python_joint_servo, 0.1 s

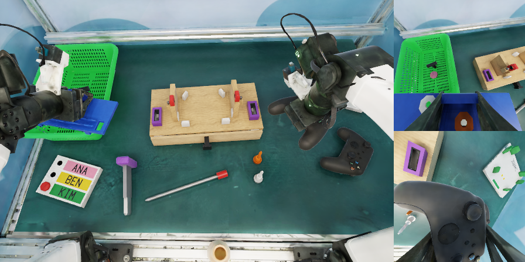R joints 16 94 83 -68 12 -12, 333 -248 164, 25 -16 -96, 42 -87 25, 72. L joints 9 69 65 -40 15 14, 343 317 246, 73 -14 -67, -19 -98 0, 52. Camera 2 6 708, 47 5 -88, 2 -100 -5
right.servo_j([0.278, 1.638, 1.447, -1.182, 0.218, -0.212])
right.gripper.move(0.072)
left.servo_j([0.155, 1.198, 1.130, -0.705, 0.257, 0.238])
left.gripper.move(0.052)

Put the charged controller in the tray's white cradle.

right.servo_j([0.366, 1.590, 1.487, -1.200, 0.161, -0.286])
right.gripper.move(0.061)
left.gripper.move(0.046)
